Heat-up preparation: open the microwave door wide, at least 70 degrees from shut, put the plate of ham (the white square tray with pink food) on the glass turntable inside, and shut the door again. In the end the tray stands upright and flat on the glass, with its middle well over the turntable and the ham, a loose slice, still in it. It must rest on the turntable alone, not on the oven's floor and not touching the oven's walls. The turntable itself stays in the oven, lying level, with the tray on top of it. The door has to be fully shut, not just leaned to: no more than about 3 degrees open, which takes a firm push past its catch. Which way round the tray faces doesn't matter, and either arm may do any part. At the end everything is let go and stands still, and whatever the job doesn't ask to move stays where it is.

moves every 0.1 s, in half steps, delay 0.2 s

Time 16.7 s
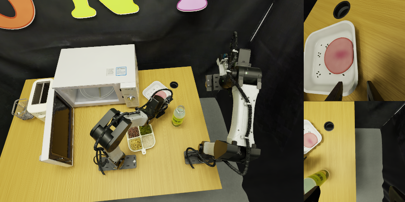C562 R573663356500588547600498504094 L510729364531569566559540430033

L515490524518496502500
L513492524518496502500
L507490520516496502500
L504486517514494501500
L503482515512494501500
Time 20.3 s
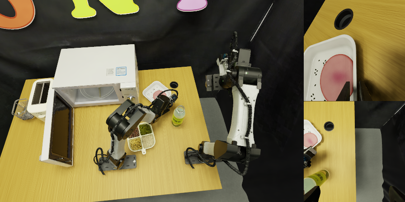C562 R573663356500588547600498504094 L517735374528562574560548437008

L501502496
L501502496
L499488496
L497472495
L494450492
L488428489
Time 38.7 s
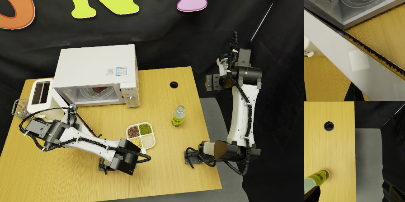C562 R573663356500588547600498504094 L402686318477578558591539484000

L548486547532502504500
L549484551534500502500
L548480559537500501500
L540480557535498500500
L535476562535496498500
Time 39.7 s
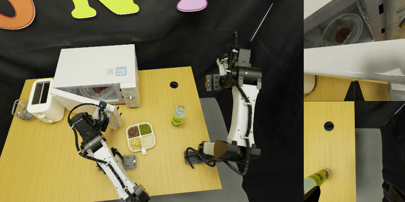C562 R573663356500588547600498504094 L434689335493555583591537482000

L492450578551480502500
L487440581557478503500
L484438568552480504500
L480432565550480504500
L476432564549480503500
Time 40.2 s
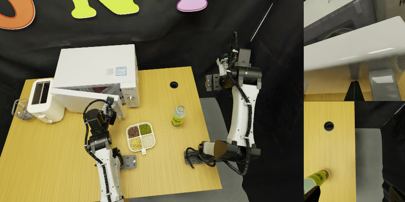C562 R573663356500588547600498504094 L441692346498543590592536485000

L480440557542482504500
L480444549536484505500
L478440542534484504500
L479442538530484505500
L480448532526484504500
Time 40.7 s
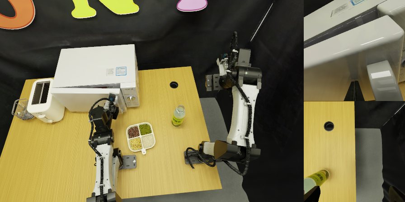C562 R573663356500588547600498504094 L442692354496532595593536491000

L481452528524486504500
L482454531524486504500
L483456535524486504500
L482458539522486503500
L483458535522488501500
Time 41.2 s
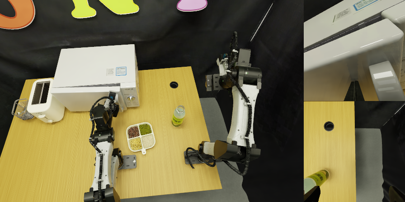C562 R573663356500588547600498504094 L442691357495529596592538493000

L483456527522488501500
L483452519522488501500
L484448515522488503500
L483452512522488503500
L483454512520488503500
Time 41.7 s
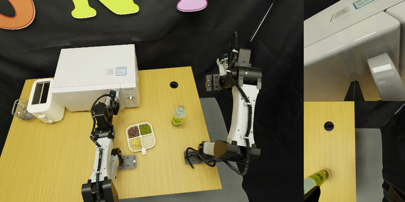C562 R573663356500588547600498504094 L442692360495529595592537494000

L485458511518488502500
L487466509514490501500
L490472508512494501500
L490472506512496501500
L492470506512496503500
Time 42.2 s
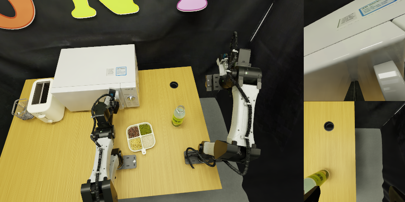C562 R573663356500588547600498504094 L441690361491525596592538498000

L492470506512496503500
L492472506512496503500
L490472506512496503500
L490472506512496503500
L492472506512496503500
L492472506512496503500
L490472506512496503500
L492458482508496502500
L494446457504496501500
L496450458
L498448458486498499530
L497458460468498496530
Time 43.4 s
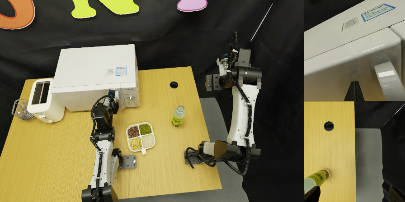C562 R573663356500588547600498504094 L441685358491521597592539501000

L498456456450498494540
L499454452442500494531
L499492463448500494520
L499534469456500496505
L503560472466502496500
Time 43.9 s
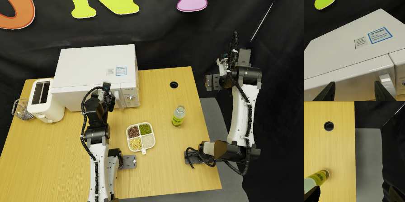C562 R573663356500588547600498504094 L441665353490530595593537498056

L503544478476502498500
L501526486486502499500
L501518488490502500500
L500512492492502500500
L501506494
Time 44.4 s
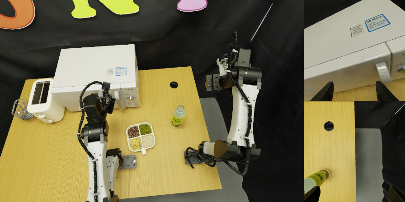C562 R573663356500588547600498504094 L441670350490543590594535494059

hold
L504494501
L503490503
L503490503
L503490503
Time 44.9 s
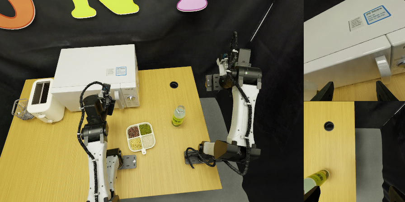C562 R573663356500588547600498504094 L441673348489547588593535492059

L503494503
L501496502
hold
hold
hold
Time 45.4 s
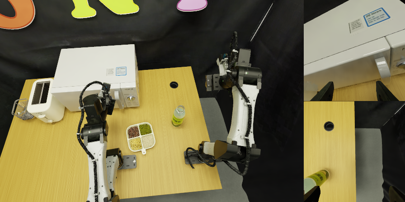C562 R573663356500588547600498504094 L441672349490546588593535492059

hold
hold
hold
hold
hold
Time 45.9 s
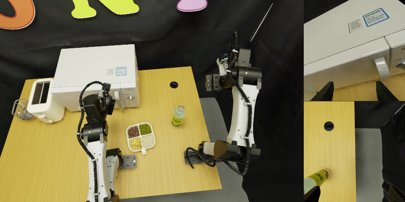C562 R573663356500588547600498504094 L441672349491546588593535492059

hold
hold
hold
hold
hold
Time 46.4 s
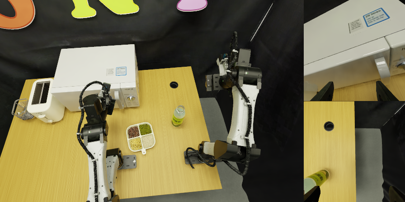C562 R573663356500588547600498504094 L441672349490546588593535492059

hold
